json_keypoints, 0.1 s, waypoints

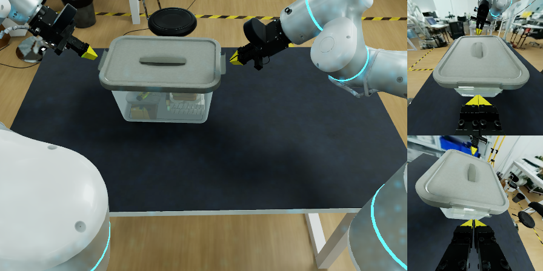R 862 -68 179, 22 70 -68, 96 -6 26, 0. L 885 342 181, -4 -70 -71, -100 6 0, 0. Camera 53 44 795, 65 -2 -76, -2 -100 1
{"right": {"points": [835.3, -151.3, 260.4, 852.6, -67.2, 176.0, 871.9, -68.4, 181.2]}, "left": {"points": [890.3, 426.5, 265.8, 875.3, 342.6, 180.7, 895.3, 341.4, 180.7]}}

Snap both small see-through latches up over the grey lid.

{"right": {"points": [833.9, -153.2, 254.6, 851.1, -68.8, 170.4, 870.4, -69.9, 175.6]}, "left": {"points": [889.9, 429.5, 259.2, 875.2, 345.2, 174.6, 895.2, 344.1, 174.5]}}
